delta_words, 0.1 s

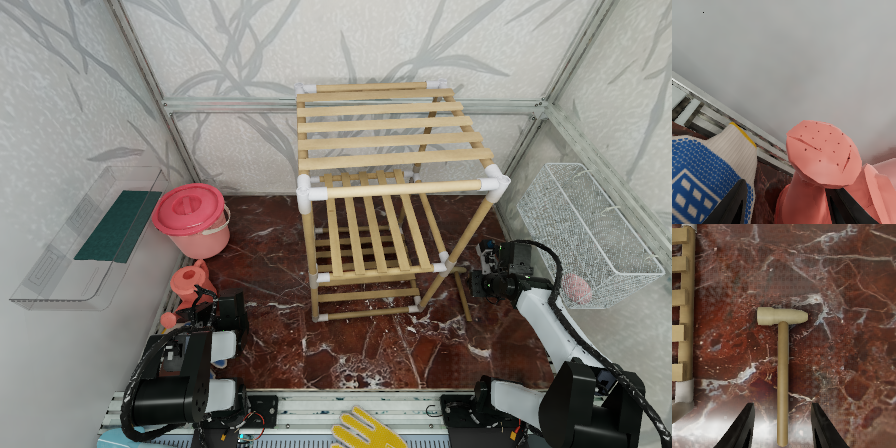R 400 779 423, -2 85 53, 100 1 1, 40. L -409 814 318, -94 26 21, -7 -77 64, 53. Camera 893, 0 78 63, 100 -1 0

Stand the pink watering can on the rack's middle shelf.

R close 1 L left 13 up 4 away 22 tipaway 3 cw 3 close 1
